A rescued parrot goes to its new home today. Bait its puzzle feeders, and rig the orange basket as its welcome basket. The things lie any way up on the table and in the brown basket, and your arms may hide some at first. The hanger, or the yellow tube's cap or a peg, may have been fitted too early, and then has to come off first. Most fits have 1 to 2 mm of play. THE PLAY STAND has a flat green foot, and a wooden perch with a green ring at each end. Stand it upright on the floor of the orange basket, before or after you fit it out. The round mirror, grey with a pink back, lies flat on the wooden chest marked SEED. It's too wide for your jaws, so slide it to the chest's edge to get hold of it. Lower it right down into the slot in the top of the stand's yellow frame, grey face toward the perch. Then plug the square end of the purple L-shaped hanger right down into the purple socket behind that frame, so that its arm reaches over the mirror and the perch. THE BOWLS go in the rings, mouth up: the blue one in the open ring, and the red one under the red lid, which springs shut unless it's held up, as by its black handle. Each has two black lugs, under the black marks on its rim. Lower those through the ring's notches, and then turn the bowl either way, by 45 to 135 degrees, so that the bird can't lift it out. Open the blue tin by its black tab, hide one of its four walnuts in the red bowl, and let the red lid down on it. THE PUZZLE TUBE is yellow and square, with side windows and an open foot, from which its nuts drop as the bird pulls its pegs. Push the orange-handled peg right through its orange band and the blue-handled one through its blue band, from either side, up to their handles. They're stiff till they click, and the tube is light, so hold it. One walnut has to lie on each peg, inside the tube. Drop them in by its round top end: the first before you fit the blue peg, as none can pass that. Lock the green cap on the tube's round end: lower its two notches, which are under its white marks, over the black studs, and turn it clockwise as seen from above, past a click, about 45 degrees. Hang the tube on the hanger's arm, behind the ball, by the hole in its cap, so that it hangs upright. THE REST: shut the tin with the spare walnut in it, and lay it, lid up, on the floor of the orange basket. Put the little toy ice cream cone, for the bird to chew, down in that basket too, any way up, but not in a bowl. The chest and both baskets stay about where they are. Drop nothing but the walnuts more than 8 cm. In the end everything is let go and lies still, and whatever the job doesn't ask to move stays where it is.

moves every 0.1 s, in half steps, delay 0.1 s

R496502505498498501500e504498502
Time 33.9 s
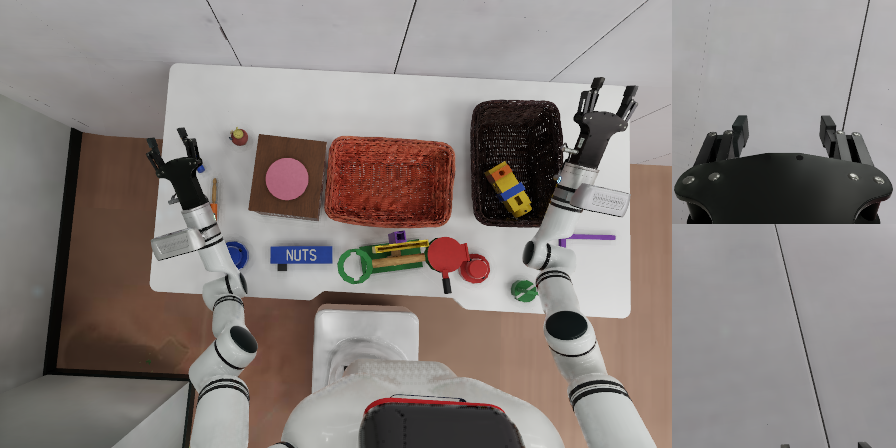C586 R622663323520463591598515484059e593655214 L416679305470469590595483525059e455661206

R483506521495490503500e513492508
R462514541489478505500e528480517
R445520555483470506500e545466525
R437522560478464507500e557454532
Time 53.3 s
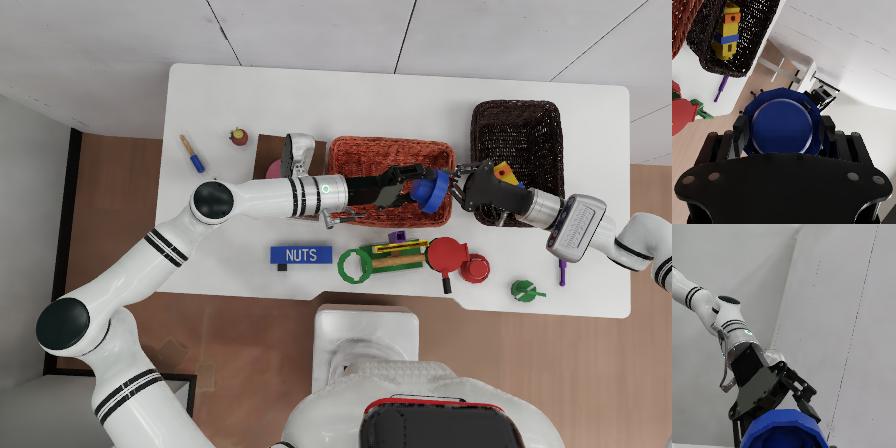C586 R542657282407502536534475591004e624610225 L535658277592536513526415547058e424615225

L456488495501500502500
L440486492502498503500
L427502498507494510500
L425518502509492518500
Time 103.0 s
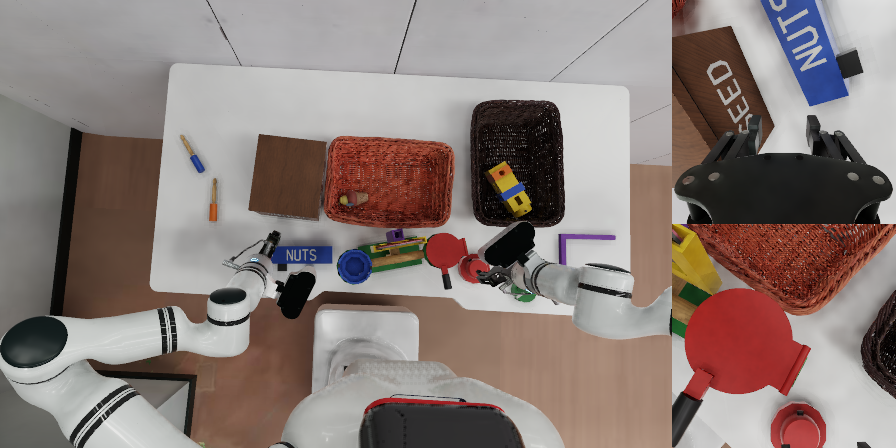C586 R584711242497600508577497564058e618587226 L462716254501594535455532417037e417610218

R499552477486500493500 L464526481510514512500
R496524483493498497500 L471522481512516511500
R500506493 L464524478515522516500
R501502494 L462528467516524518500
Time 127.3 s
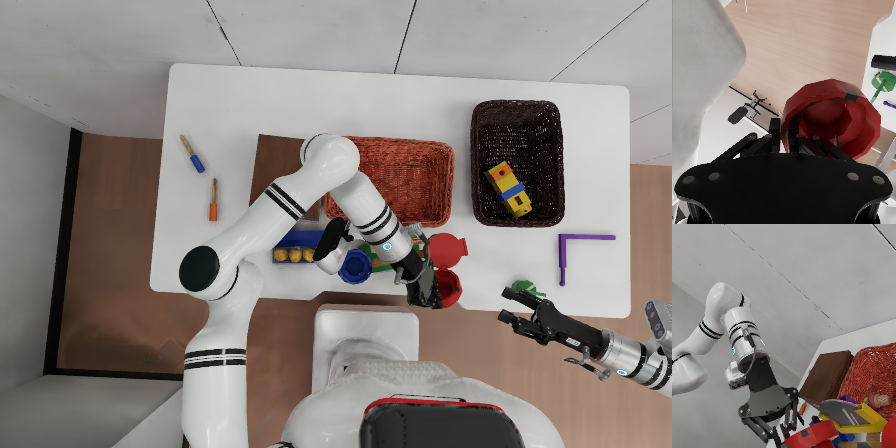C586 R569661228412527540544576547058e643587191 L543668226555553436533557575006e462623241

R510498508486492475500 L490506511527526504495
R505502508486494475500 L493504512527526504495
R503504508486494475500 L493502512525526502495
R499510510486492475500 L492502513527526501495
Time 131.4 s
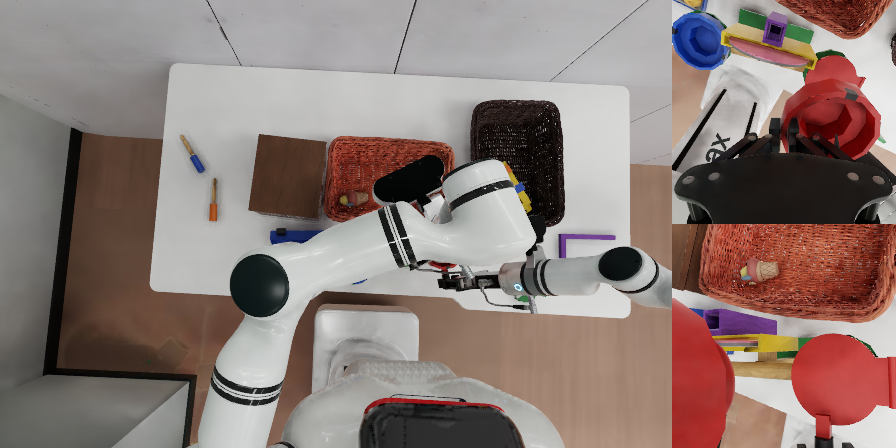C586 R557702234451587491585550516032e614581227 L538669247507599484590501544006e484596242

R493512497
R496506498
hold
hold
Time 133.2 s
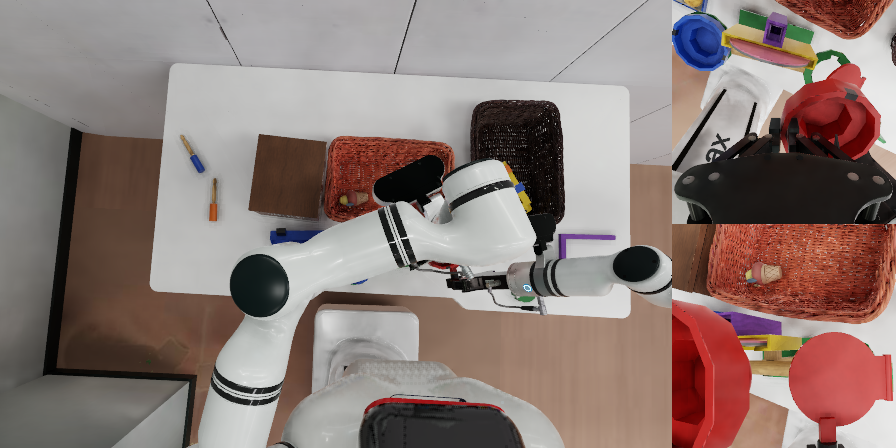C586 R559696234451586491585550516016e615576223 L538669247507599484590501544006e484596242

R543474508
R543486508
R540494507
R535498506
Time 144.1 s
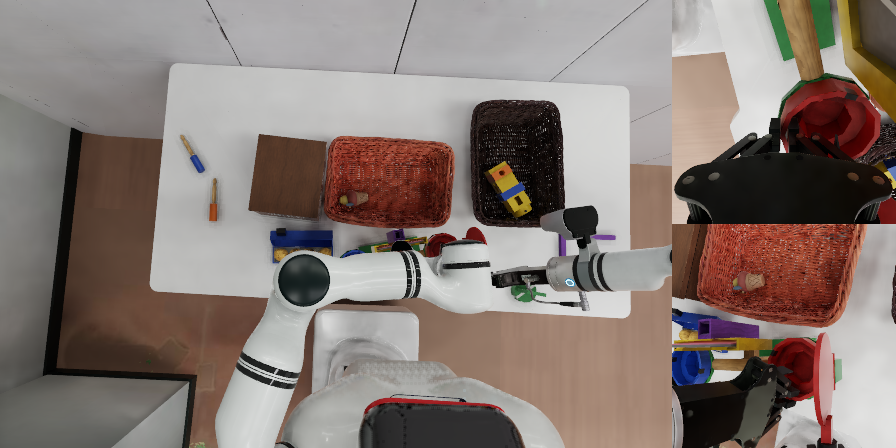C586 R572691236450586490585551516016e621574217 L556706242518598498509500600006e490614240

R504502499 L510500501501470502495
R504502499 L510500501501470502495
R506502501 L510500501500470500495
R506502501 L510500501500470500495
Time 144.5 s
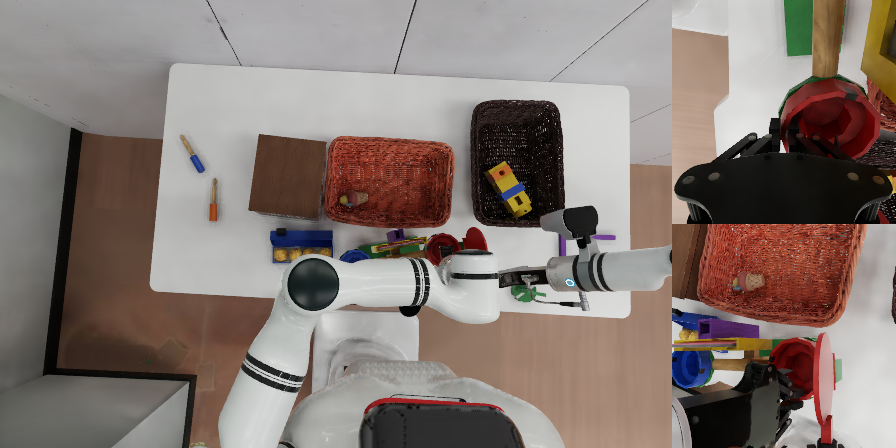C586 R572691236450586490585551516016e622574217 L558706242517599502486500599006e492614239

R504504499 L507500500500484500495
R503504501
R503502501
R503502501
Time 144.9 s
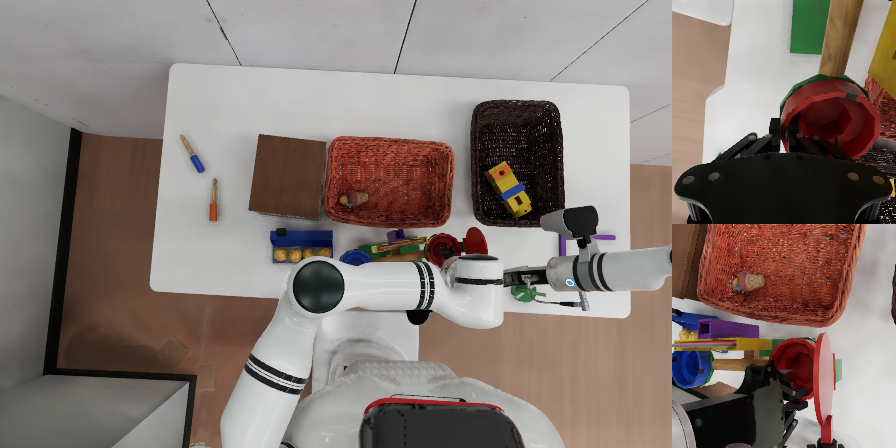C586 R572691236450586490585551516016e622574217 L559706242517598504476500597006e493614238

R504502499
R504502499
R503502501
R503502501
R504502499
R504502499
R503502501
R503502501
R504502499
R504502499 L500500500500500500514
R503502501 L500500500500500500513
R503502501 L500500500500500500510
R503502501
R504502499
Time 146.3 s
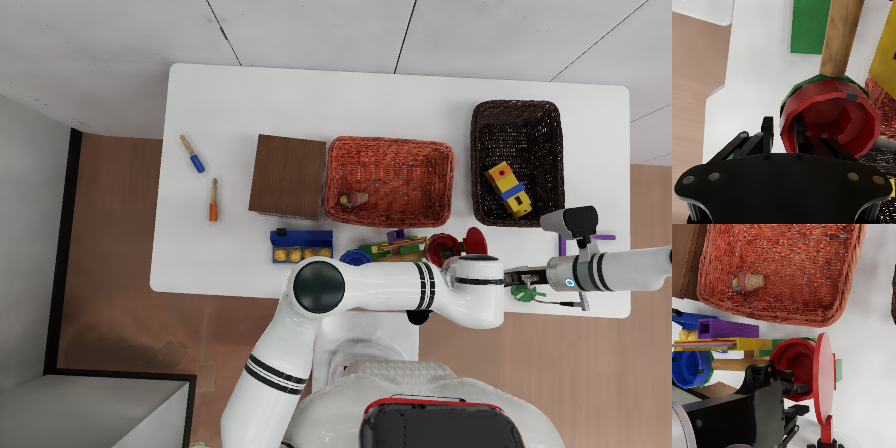C586 R572691236450586490585551516016e622574217 L559706242517598504476500597017e493614238

R504502499
R503502501
R503502501 L497488499
R503502501 L496476501
R503502501 L492452503500498500500
R504502499 L488436503501496502500
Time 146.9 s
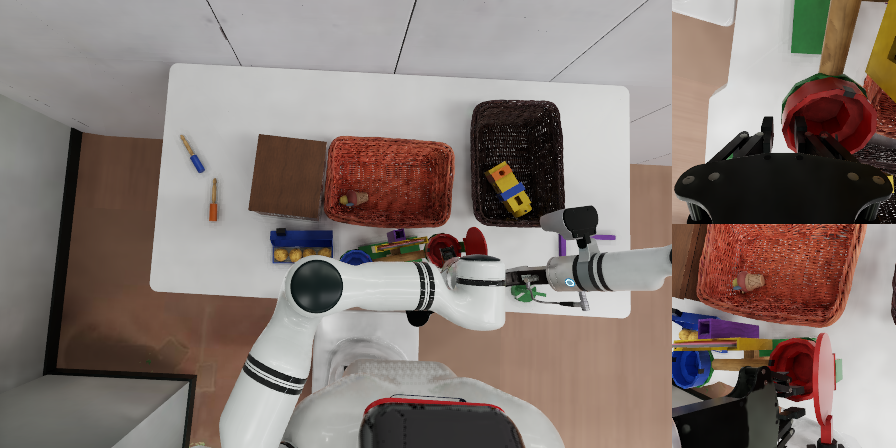C586 R572691236450586490585551516016e622574217 L558703241517599503476501597017e492611239

R504502499 L485432514500488500500
R503502501 L484436523500480500500
R503502501 L477444534498470501500
R503502501 L476450537498466501500
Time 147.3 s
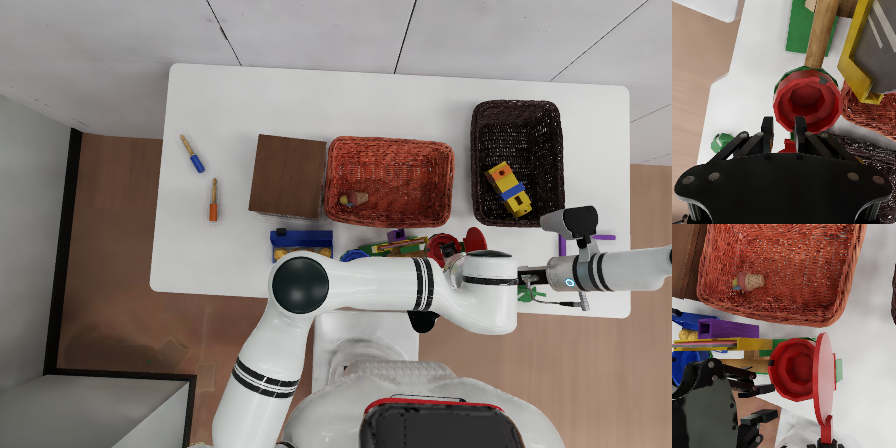C586 R572691236450586490585551516016e622574217 L555691244516599504465502594017e490604241

R504502499 L472458542498462501500
R504502499 L471462540497462499500
R503502501 L467466541497462499500
R503502501 L462470541496462501500
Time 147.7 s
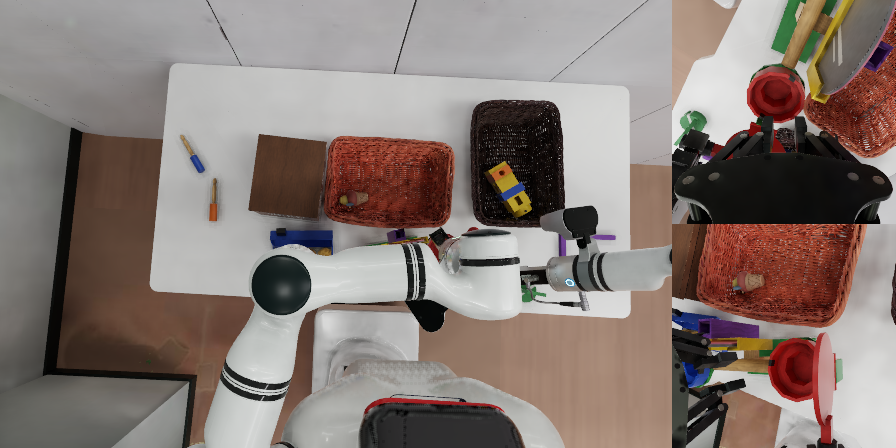C586 R572691236450586490585551516016e622574217 L550683251514599506442503581017e486600242

R503502501 L460478541496462501500
R503502501 L459482539496462501500
R504502499 L456486536496462501500
R504502499 L455488534496462501500
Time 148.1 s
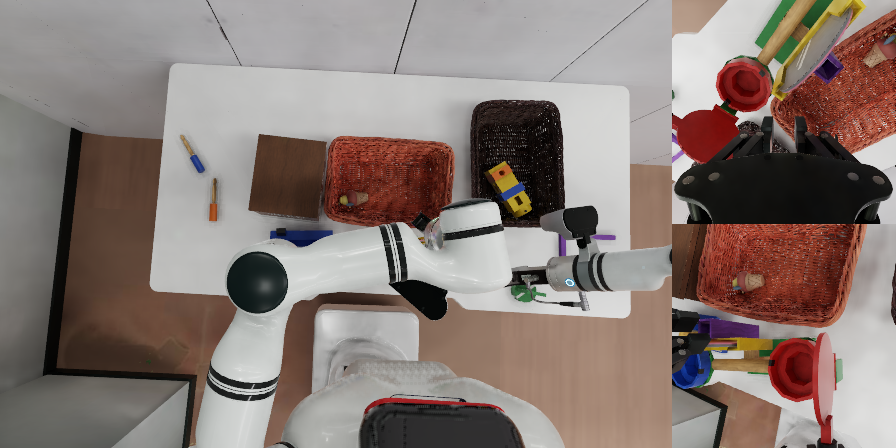C586 R572691236450586490585551516016e622574217 L542679258512599507422505563017e481597243

R503502501 L453494531496462501500
R503502501 L450498530496462501500
R503502501 L447506525496462501500
R504502499 L448510522496462501500
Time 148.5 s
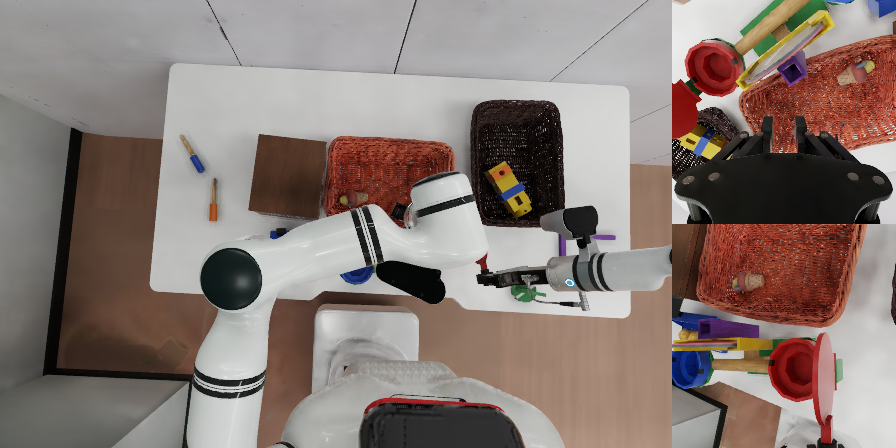C586 R572691236450586490585551516016e622574217 L534678264510599506408507540017e475597244

R504502499 L447514518497464502500
R503502501 L446518516497462502500
R503502501 L446524512496462501500
R503502501 L443530508496464501500
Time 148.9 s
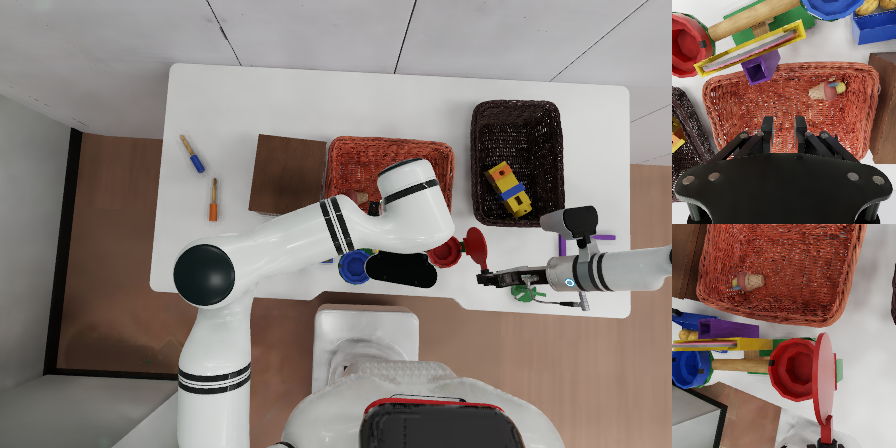C586 R572691236450586490585551516016e622574217 L525680267508600506402506517017e469597244

R503502501 L443536501496464501500
R503502501 L445540496496462501500
R504502499 L445544488497464502500
R504502499 L445548486497464502500
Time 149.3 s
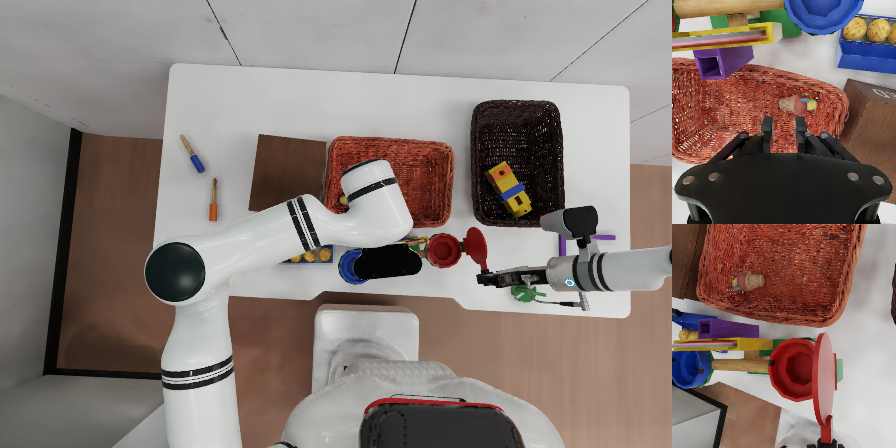C586 R572691236450586490585551516016e622574217 L513688267506600505401506486017e460601244

R503502501 L466532489498478501500
R503502501 L469534485498480501500
R503502501 L464544478497474499500
R503502501 L461542477497478502500
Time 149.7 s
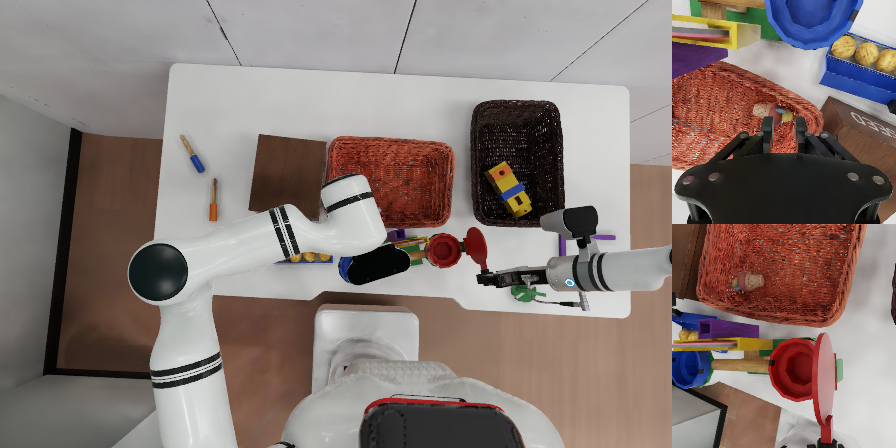C586 R572691236450586490585551516016e622574217 L506696264504600504406505467017e454605243

R503502501 L466542474497480502500
R504502499 L469548468497476502500
R503502501 L464552464497476502500
R503502501 L472552461496480501500e471540485
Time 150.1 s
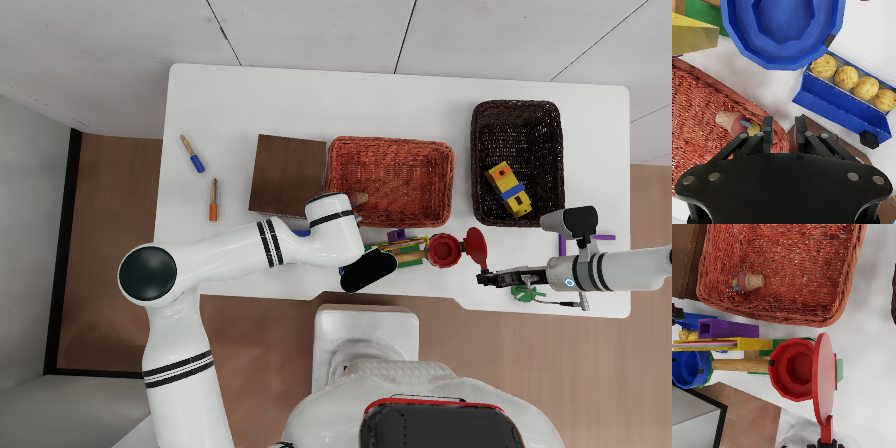C586 R572691236450586490585551516016e622574217 L499705258502600503413503452017e449610241

R504502499 L474550460496482501500e473542484
R504502499 L477546460496484501500
R503502501 L483534470498488501500
R503502501 L490530480500492500500
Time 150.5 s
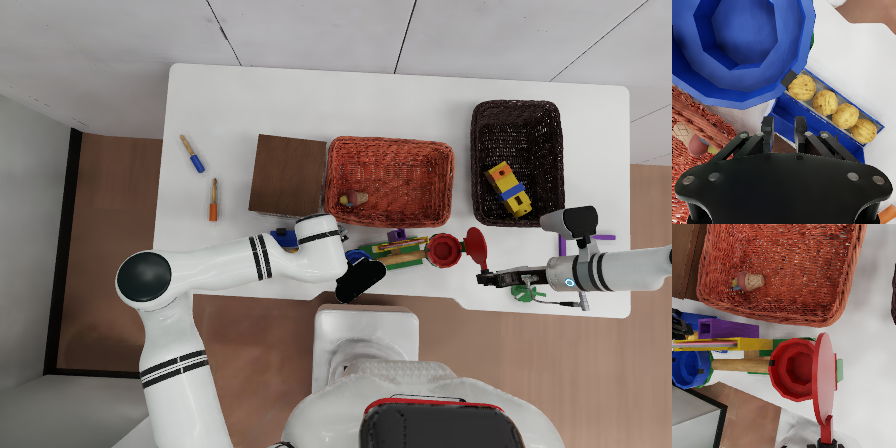C586 R572691236450586490585551516016e622574217 L494714252501600501419501441017e444616239

R503502501 L495528484500494500500
R504502499 L495526484498494501500
R504502499 L496520486
R503502501 L496516491499496498500
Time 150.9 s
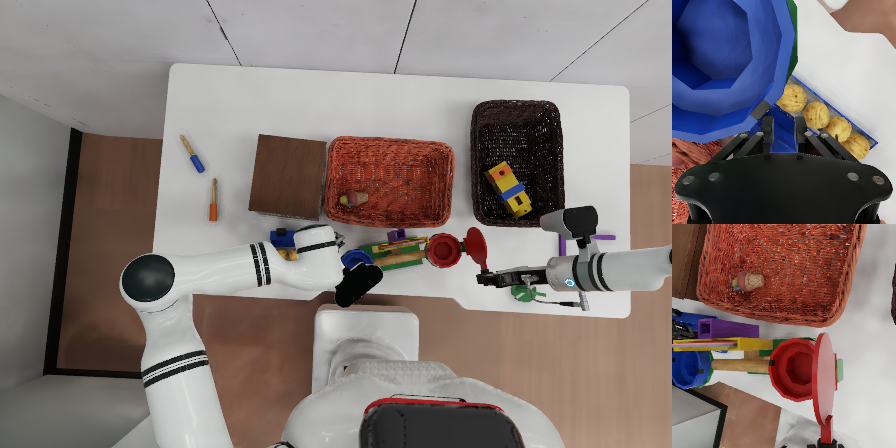C586 R572691236450586490585551516016e622574217 L493719249500600501422501438017e443620238

L496514491
R503502501 L496514491498496501500
L496514491
L496512493
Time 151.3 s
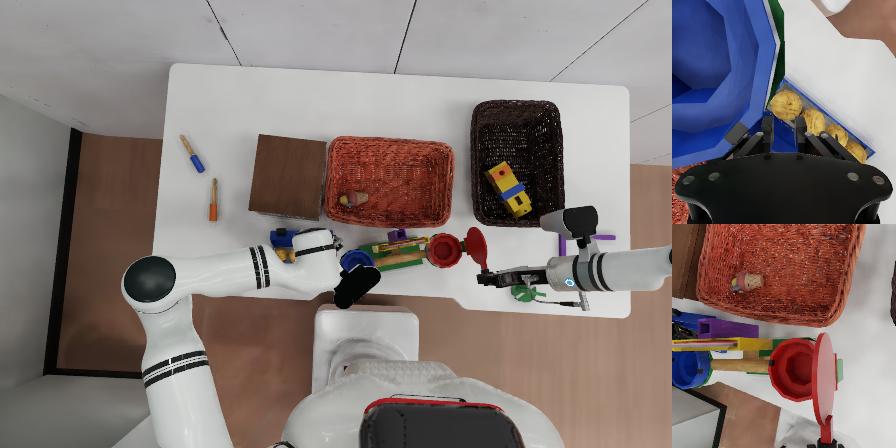C586 R572691236450586490585551516016e622574217 L492722247500600500423500436017e443621237

L497508495
L499504498
hold
hold
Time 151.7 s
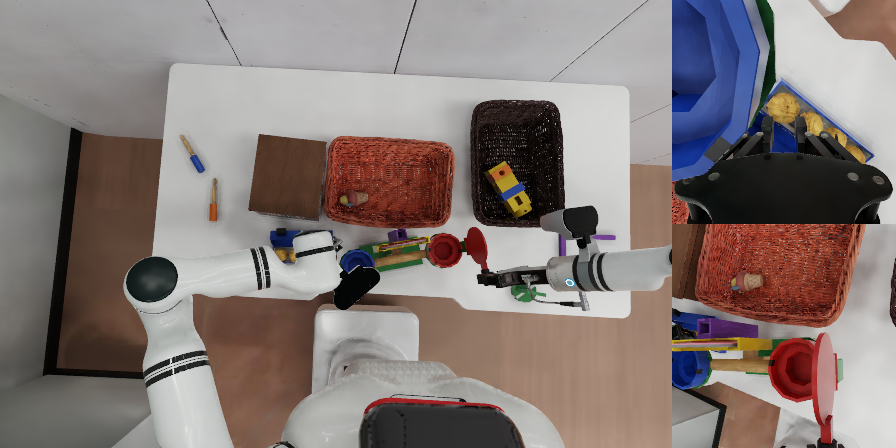C586 R572692236450586491585551516016e622574217 L492723247500600500423500436017e443622237

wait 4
L501514497500498500526
L501528497500498500526
L501534497500498500517
L502532499
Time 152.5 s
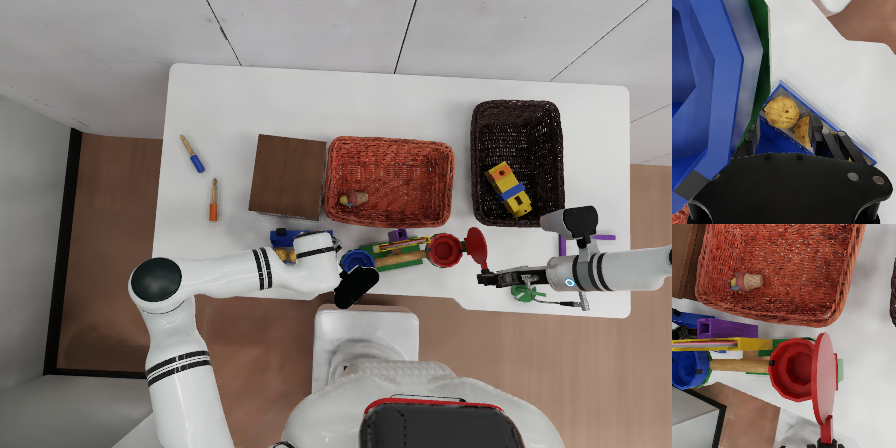C586 R572692236450586491585551516016e622574217 L492726246500600500424500435041e443624236

L501518497
L501516497
L500518500
L499518498
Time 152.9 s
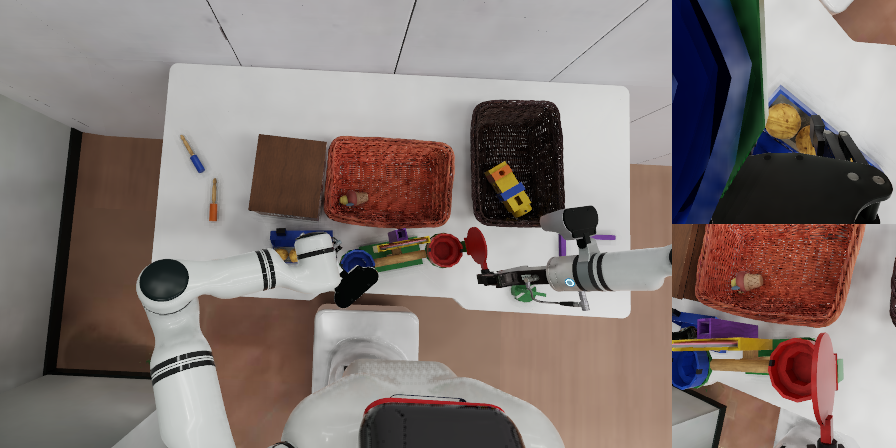C586 R572692236450586491585551516016e622574217 L492730246500600500424500435043e444627235

L502510499
L502510499
L500512500
L499514498
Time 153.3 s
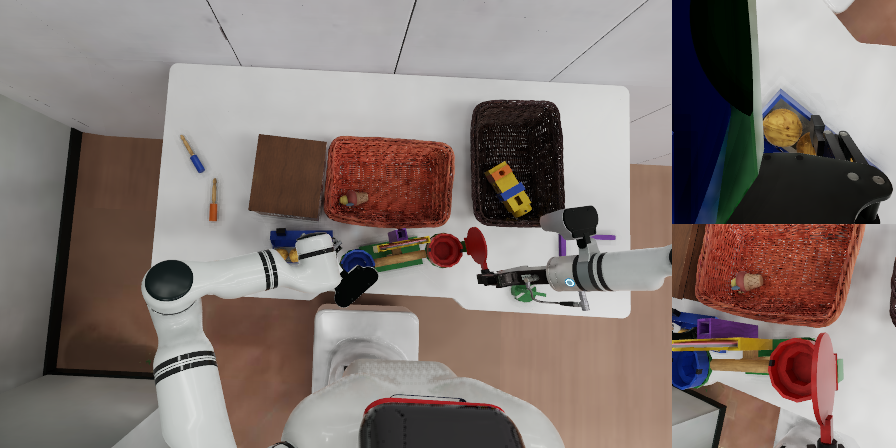C586 R572692236450586491585551516016e622574217 L492733246500600500424500435043e445629235

L500514500
L500508500
hold
hold
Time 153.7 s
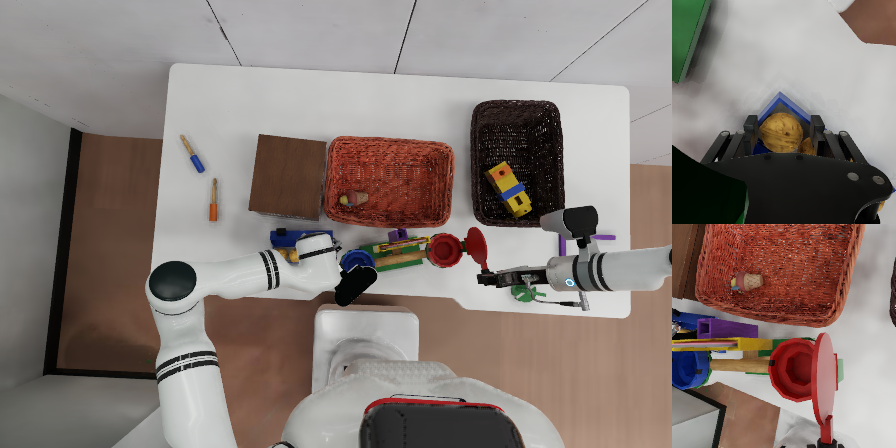C586 R572692236450586491585551516016e622574217 L492736246500600500424500435043e445630234

hold
L500500500500500500460
L500500500500500500460
L500500500500500500470
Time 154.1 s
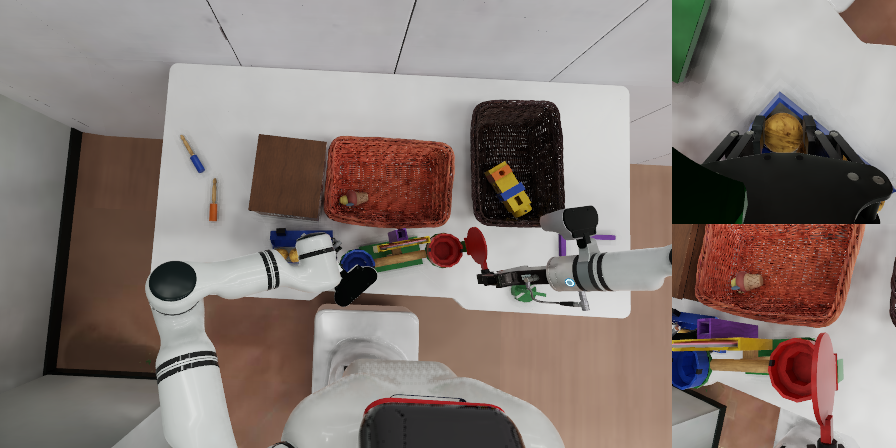C586 R572692236450586491585551516016e622574217 L492736246500600500424500435029e445630234

L500500500500500500474
L500500500500500500474
L500500500500500500474
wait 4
L496482501
L490462499
L486446504
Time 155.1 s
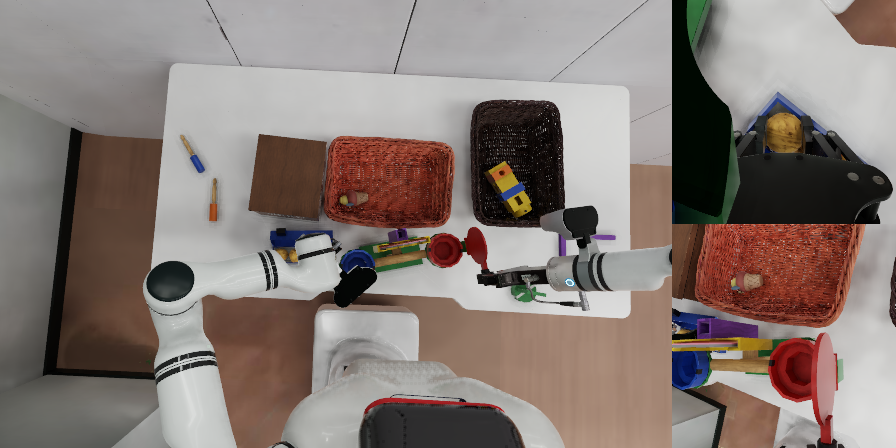C586 R572692236450586491585551516016e622574217 L492735246500600500424500435027e445629234

L483438506
L487460506
L493486504
hold
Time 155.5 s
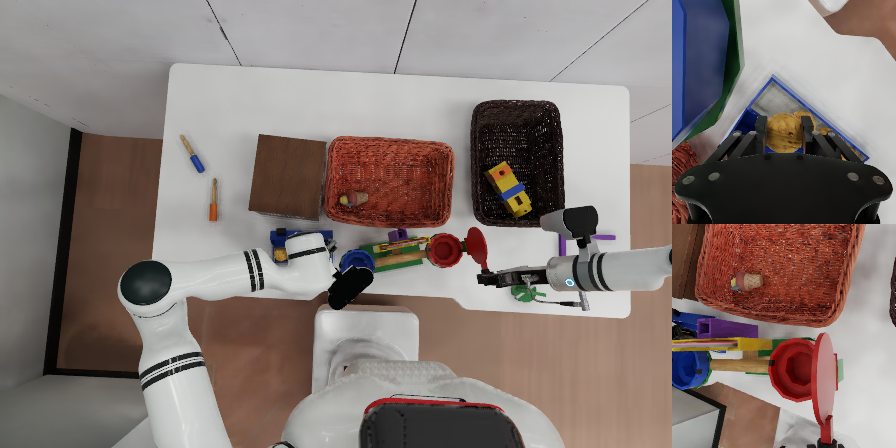C586 R572692236450586491585551516016e622574217 L489725246500600500424500435027e441623235

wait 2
L507480510503496501490
L511460517507490500490
L522432531513484501490
L526414536517480503490
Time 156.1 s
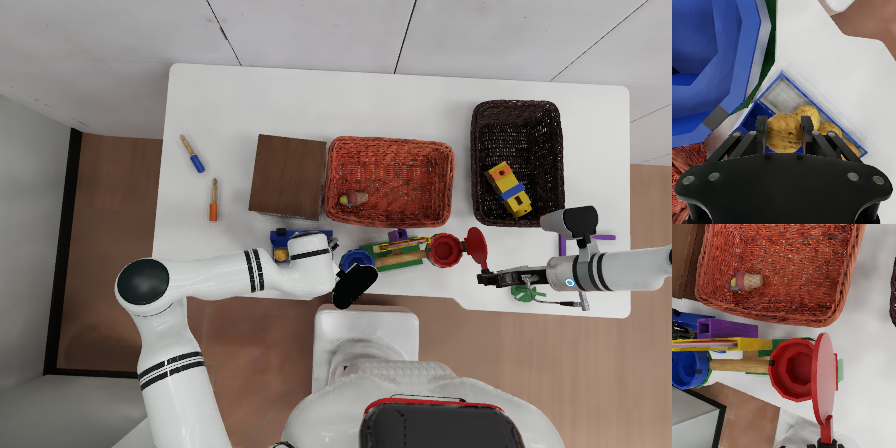C586 R572692236450586491585551516016e622574217 L491720248500600503429502430027e442620237

L535404539517478503490
L536404534516480502490
L544406531514480500490
L549408528513478501490
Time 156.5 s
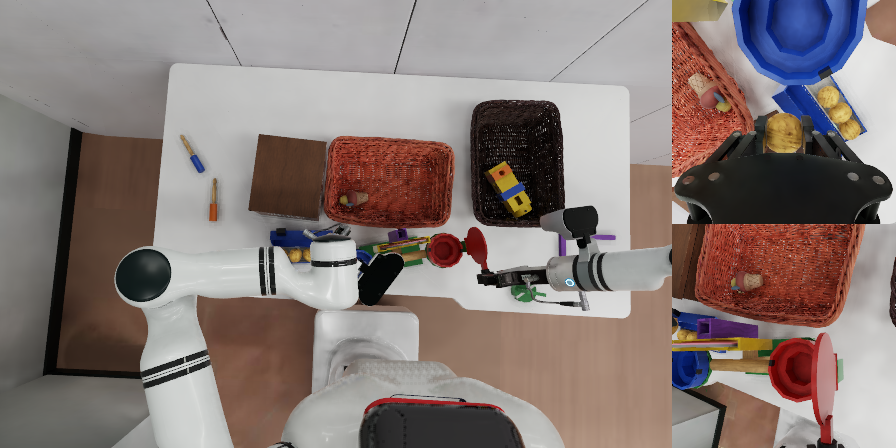C586 R572692236450586491585551516016e622574217 L497701255497599513442509419027e448611241

L557412522510478501490
L565416515508480497490
L574424507506480494490
L579430504503480493490
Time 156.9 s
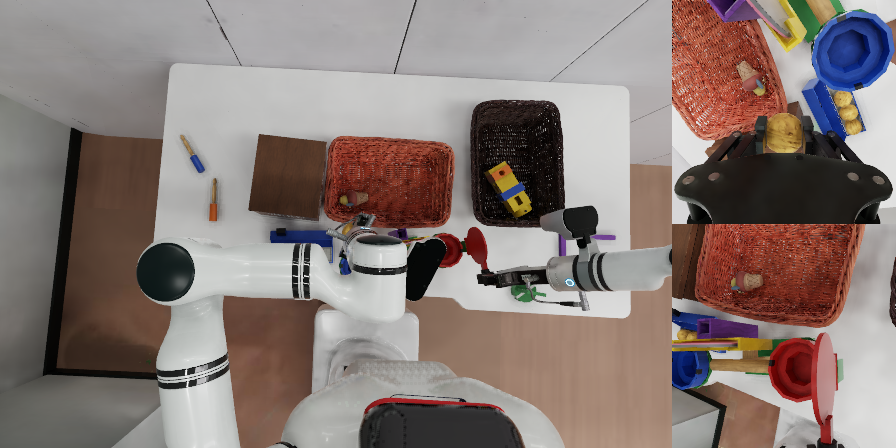C586 R572692236450586491585551516016e622574217 L509684259495598519457515411027e460601244

L579450496499484491490
L576464491496486491490
L564476489495488492490
L568486487493488490490
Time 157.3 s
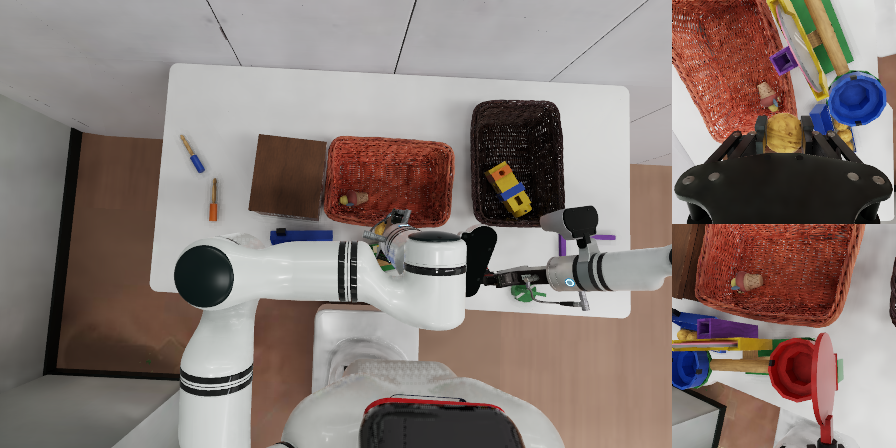C586 R572692236450586491585551516016e622574217 L522675258498598518468516407027e471596244

L572494482492488488490
L569498481491490487490
L568510480490492485490
L568520480489490483490
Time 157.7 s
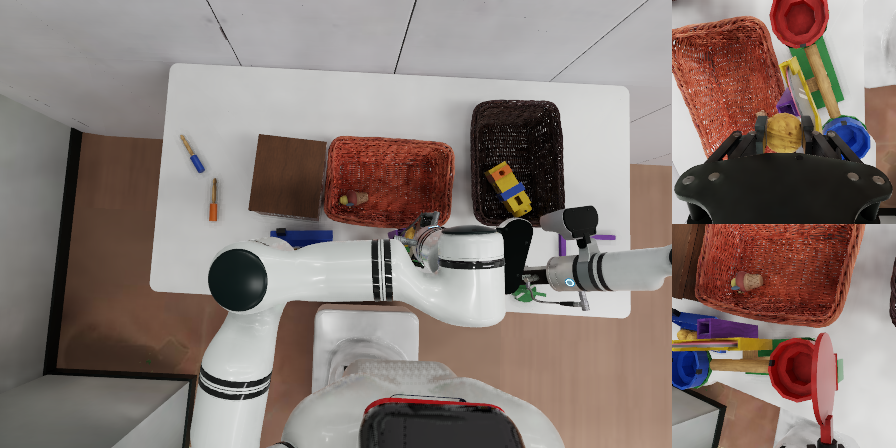C586 R572692236450586491585551516016e622574217 L537674255506599512478513403027e479597243

L563522480489490483490
L558534483487490484490
L555546486486490483490
L548546485487490484490
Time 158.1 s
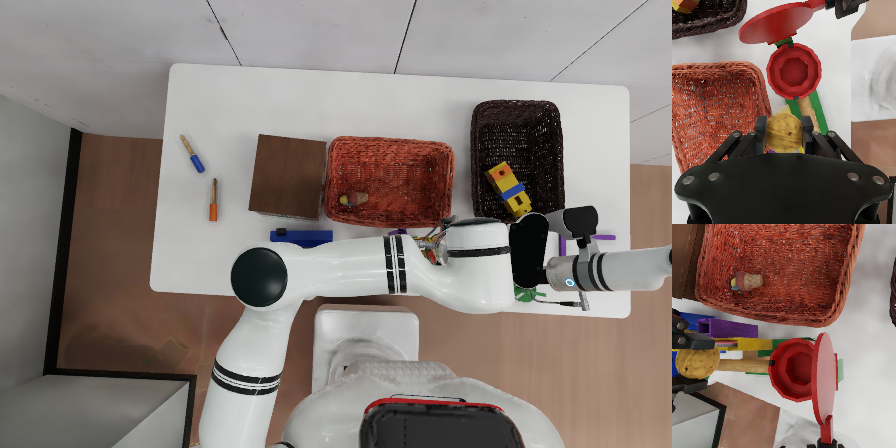C586 R572692236450586491585551516016e622574217 L549679252517598505486508401027e482602243

L537554490488488486490
L530560495490488485490
L521554496490490488490
L511544495493494493490
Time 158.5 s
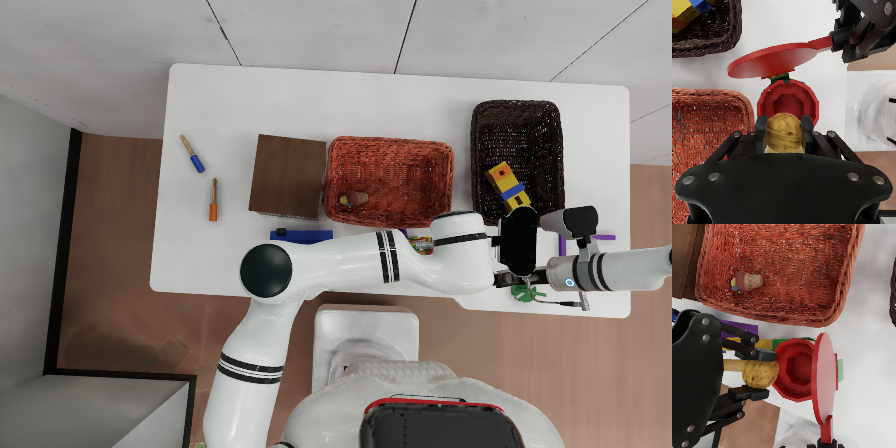C586 R572692236450586491585551516016e622574217 L557689251527596500494502400027e482611242

L506540498497496495490
L503536498
L503524498
L503518498
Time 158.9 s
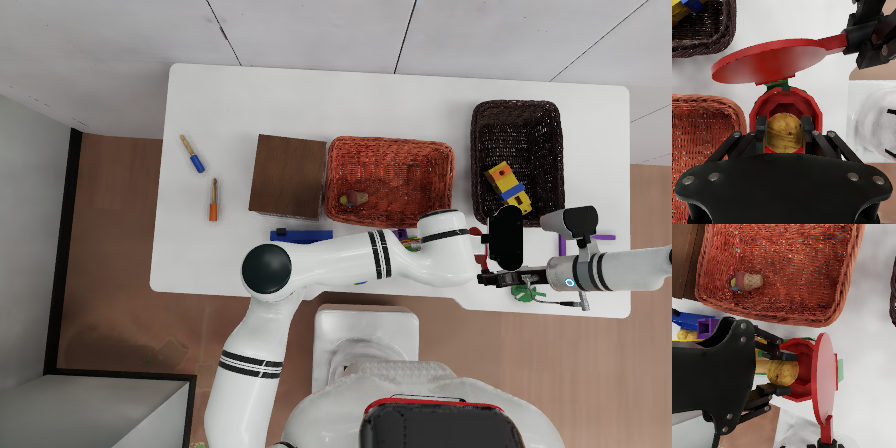C586 R572692236450586491585551516016e622574217 L558696251530595499497500400027e481616242

L500518500
L499518498
L499518498
L500516500
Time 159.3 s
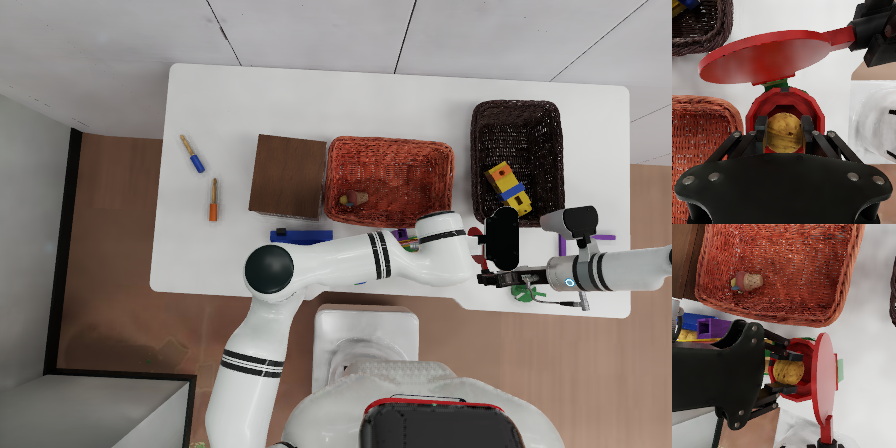C586 R572692236450586491585551516016e622574217 L558699250530595499497500400027e481618241

L500516500
L500512500
L500506500
hold
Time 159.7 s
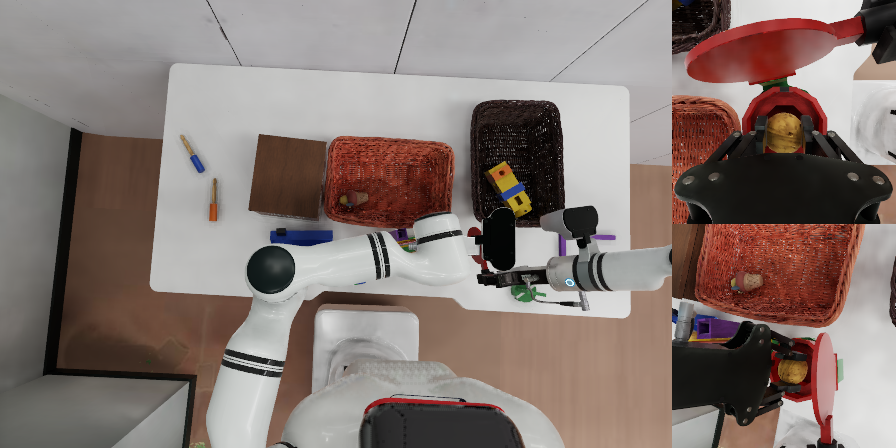C586 R572692236450586491585551516016e622574217 L558702250530595499497500400027e481620241

hold
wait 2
L502500499499500498516
L502500499499500498516
L499500498500500500514
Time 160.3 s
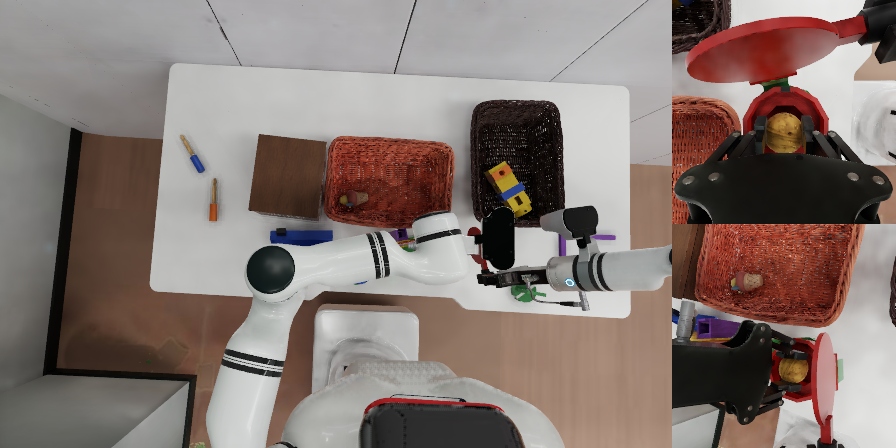C586 R572692236450586491585551516016e622574217 L558702250530595498497499400033e481620241

hold
hold
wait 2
L496488501
L492476503
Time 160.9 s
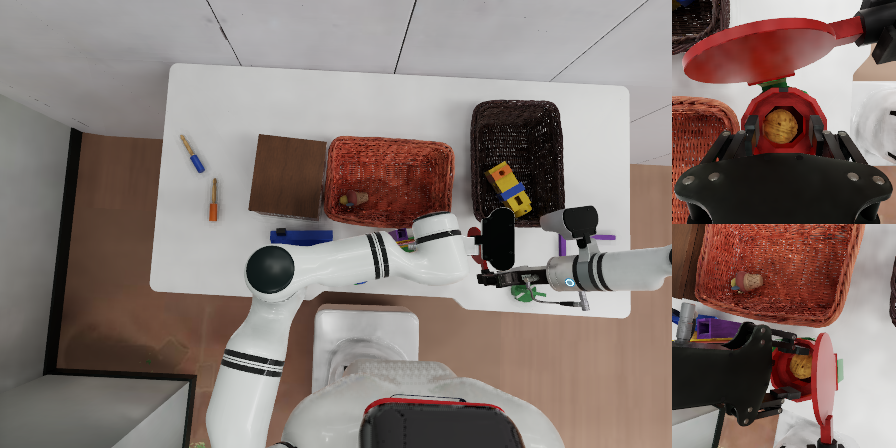C586 R572692236450586491585551516016e622574217 L558702250530595498497499400042e480620241

L485452503
L476436504500502500500
L458424506503512501500
L443420508504520502500
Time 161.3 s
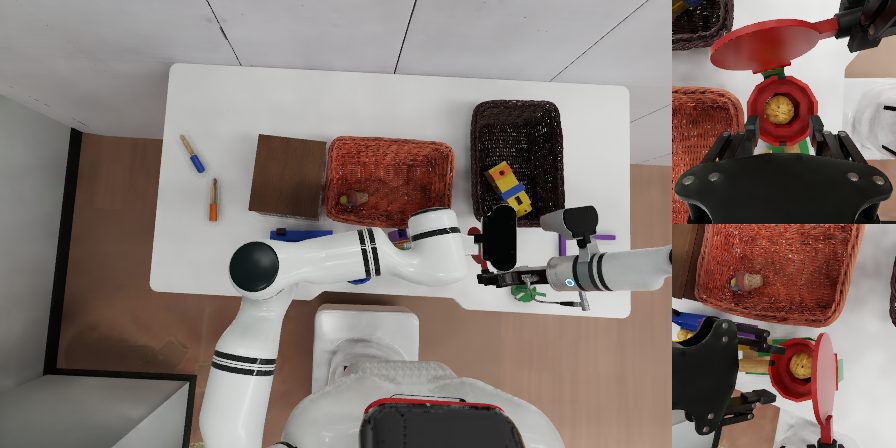C586 R572692236450586491585551516016e622574217 L555694250530595498496499400042e477616243

L426426510507526503500
L412434512508530505500
L413454509506528506500
L423468510506522506500
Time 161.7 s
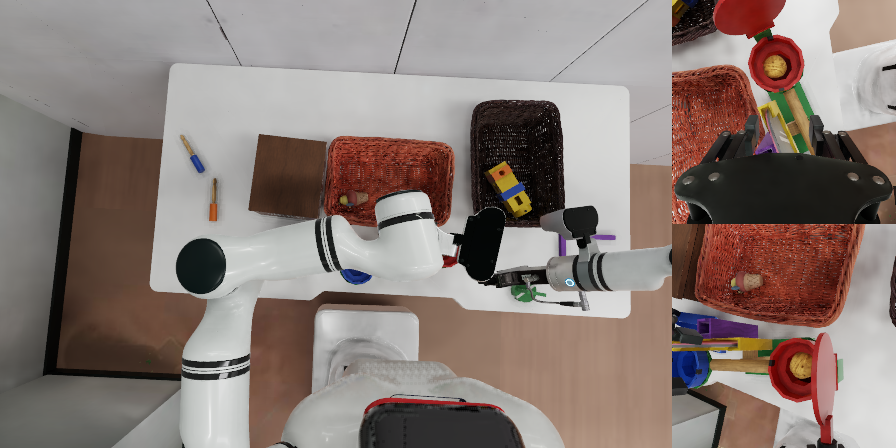C586 R572692236450586491585551516016e622574217 L541680251528596496476503403042e467607244

L429476505506520506500
L428484507506522506500
L425494506504522507500
L423498507504520507500
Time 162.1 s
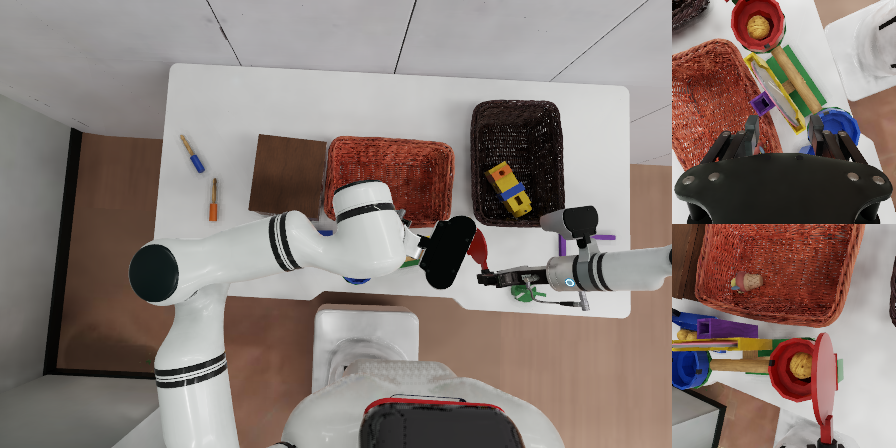C586 R572692236450586491585551516016e622574217 L525674252522597496457506410042e456603243

L425502506506520506500
L425510506506520506500
L424514504506518506500
L454508503503510505500
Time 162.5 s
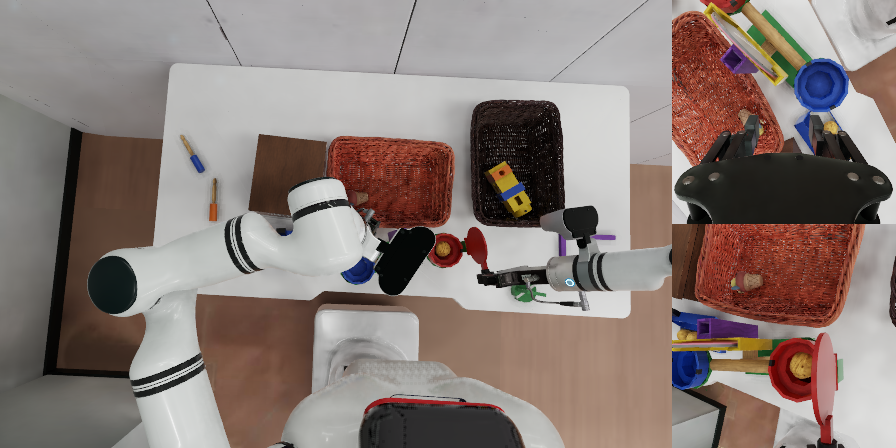C586 R572692236450586491585551516016e622574217 L510675253518598497443508418042e446603241

L453512505503510505500
L444518506506516506500
L426524508507516507500
L454514503503510505500
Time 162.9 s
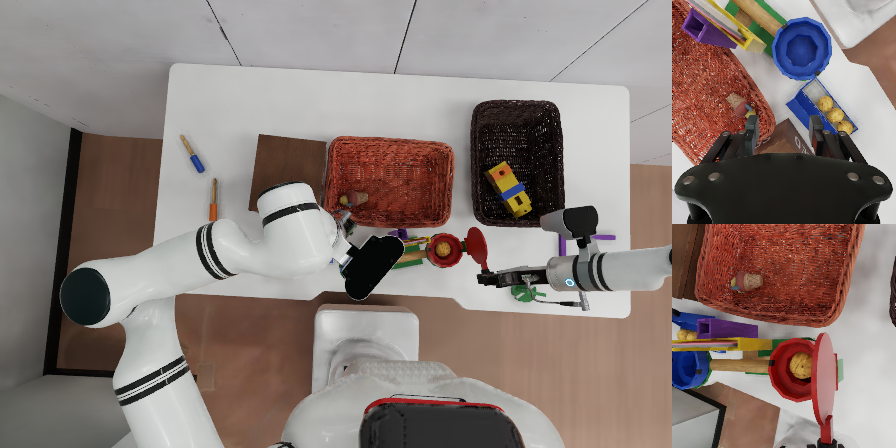C586 R572692236450586491585551516016e622574217 L501678254514599498435508424042e440603238

L454518503502510503500
L444526506505516504500
L429532508507516507500
L457520504503508505500
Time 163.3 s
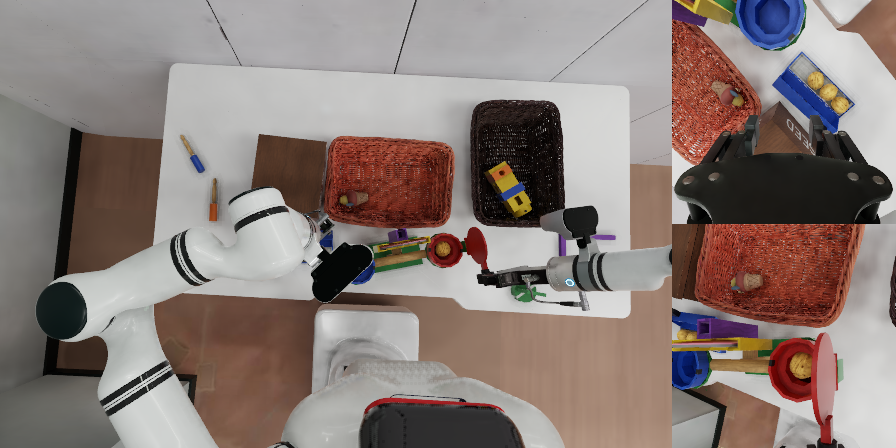C586 R572692236450586491585551516016e622574217 L490682255511599500427508432042e433605234

L457522504503508505500
L447528506505516504500
L431536507506516506500
L457522504503508505500
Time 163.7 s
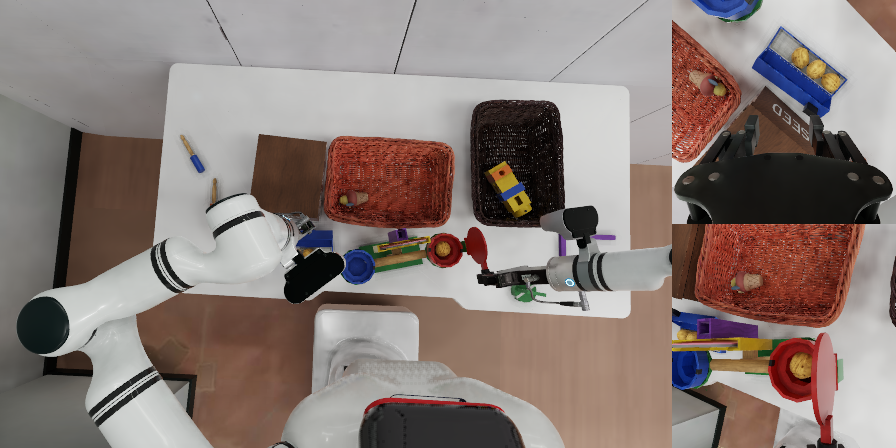C586 R572692236450586491585551516016e622574217 L480687256507600503420507441042e427606230

L459524503503508505500
L449532507506514506500
L432540506506514506500
L459524503502508503500
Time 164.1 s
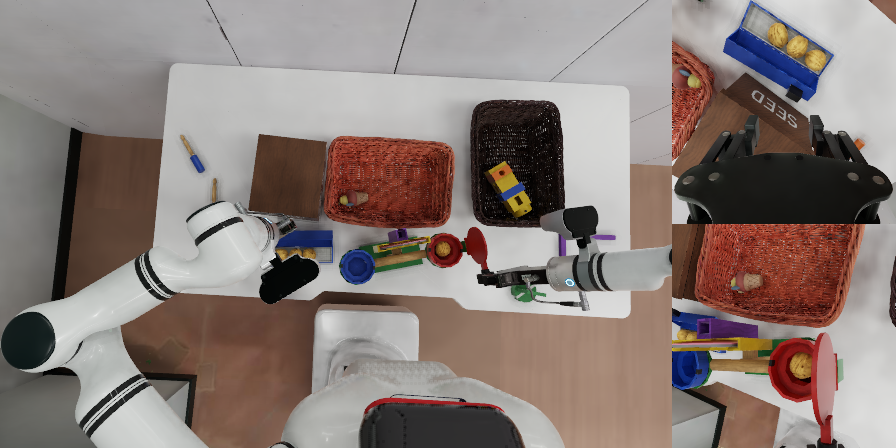C586 R572692236450586491585551516016e622574217 L468694258503600507414506450042e422608225

L458524506503508505500
L450532511506516506500
L433542508507516507500
L457526504502508503500
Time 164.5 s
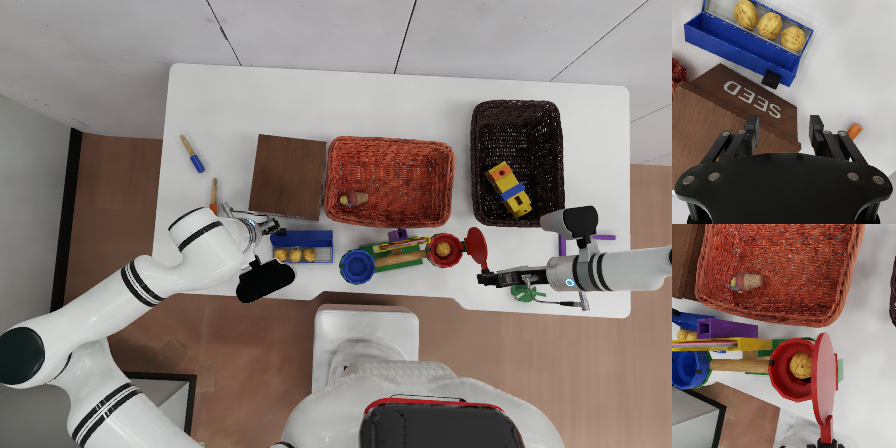C586 R572692236450586491585551516016e622574217 L459700260501599510409505460042e417609220

L458524506502508503500
L451532513506514506500
L433542510507516507500
L458526506505510504500
